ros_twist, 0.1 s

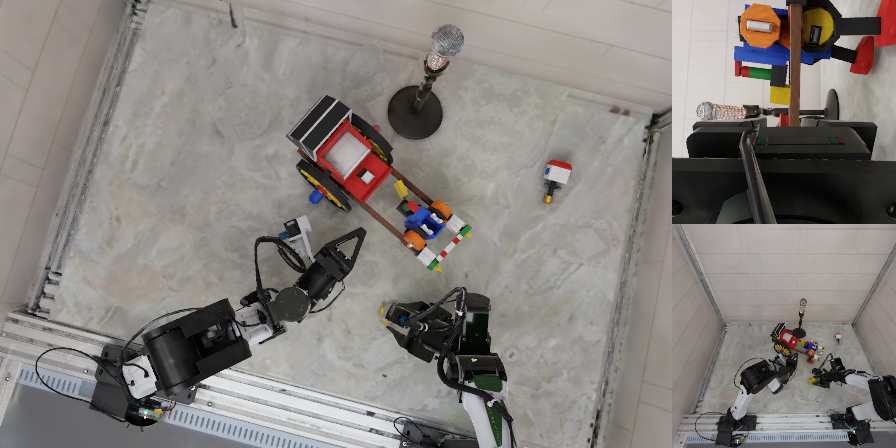R 226 -145 33, 15 69 -71, -98 22 1, 45. L 357 -29 120, 88 -48 1, 1 0 -100, 29. Camera 236 -15 1139, 13 3 -99, 24 -97 0

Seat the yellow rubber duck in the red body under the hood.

right_twist: {linear: {x: -0.002, y: -0.002, z: 0.004}, angular: {x: 0.00, y: 0.00, z: 0.00}}
right_gripper: {position: 0.046}
left_twist: {linear: {x: 0.000, y: 0.000, z: 0.000}, angular: {x: 0.00, y: 0.00, z: 0.00}}
left_gripper: {position: 0.030}
